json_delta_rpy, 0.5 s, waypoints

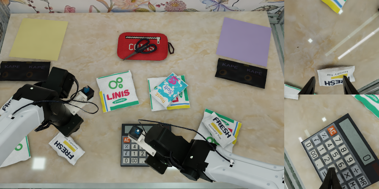R 176 -14 65, 27 45 -85, 86 -52 0, 0. L 255 230 90, 10 -4 -99, -65 -76 -4, 44. Camera -8 1 864, 42 1 -91, 0 -100 -1

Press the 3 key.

{"right": {"position": {"x": -0.8, "y": -4.8, "z": -24.8}, "rotation": {"roll": -3.8, "pitch": 2.3, "yaw": -0.4}}, "left": {"position": {"x": -0.8, "y": 0.6, "z": 0.0}, "rotation": {"roll": 0.2, "pitch": 0.2, "yaw": 0.0}, "grip": 0.47}}
